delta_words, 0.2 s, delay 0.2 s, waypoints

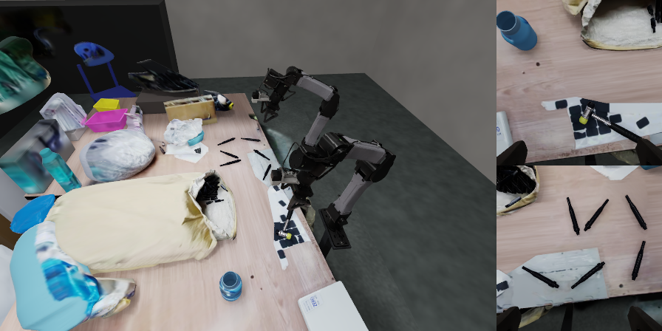R 85 641 1071, -49 87 -5, -11 0 99, 92. L 140 644 526, -49 87 -5, -11 -1 99, 92. Camera 954, 0 68 73, 100 0 0

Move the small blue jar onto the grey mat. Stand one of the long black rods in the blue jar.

R left 2 down 35 away 9 tipnear 2 cw 12 tipright 4 L left 22 down 37 near 27 tipnear 4 ccw 5 tipleft 11
